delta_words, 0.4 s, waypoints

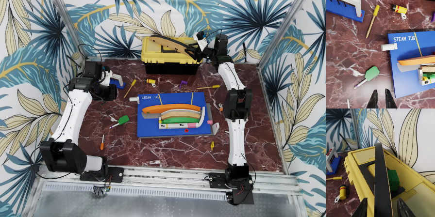R 142 756 808, -82 21 53, 53 -2 85, 38. L -222 758 504, 25 87 42, 97 -24 -8, 10. Camera 979, 1 87 50, 100 -1 0

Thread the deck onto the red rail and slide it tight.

R left 1 down 5 away 2 tipnear 2 cw 1 close 1 L right 0 tipaway 0 close 1
